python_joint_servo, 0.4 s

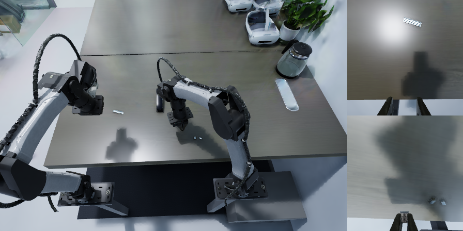R joints 40 122 96 -79 -3 24, 258 -84 56, -23 -12 -96, 27 -96 6, 9. L joints -15 78 76 -74 -4 -14, 265 252 200, 26 -1 -96, -1 -100 0, 28. Camera -150 -26 833, 52 -2 -85, -4 -100 1
right.servo_j([0.698, 2.127, 1.668, -1.372, -0.053, 0.419])
right.gripper.move(0.009)
left.servo_j([-0.255, 1.354, 1.335, -1.293, -0.063, -0.241])
left.gripper.move(0.028)

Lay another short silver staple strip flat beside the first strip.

right.servo_j([0.664, 2.320, 1.877, -1.533, -0.155, 0.366])
right.gripper.move(0.004)
left.gripper.move(0.027)
